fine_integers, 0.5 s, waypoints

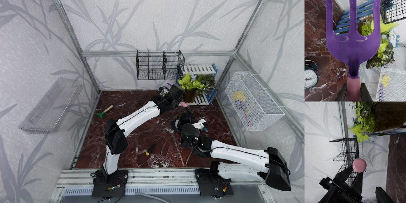R 268 -130 298, 99 -12 -5, -4 7 -100, 57. L 380 -106 290, 70 -43 -57, 32 -53 79, 18. Camera -140 54 874, 65 0 -76, -1 -100 -1
26778,-12991,29799,-11271,13634,-12244,5706,38021,-10602,28956,21246,8213,7266,1811

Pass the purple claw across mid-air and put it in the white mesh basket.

31680,-12911,30028,-11771,14427,-12498,5746,38006,-10623,28992,21248,8213,7266,0
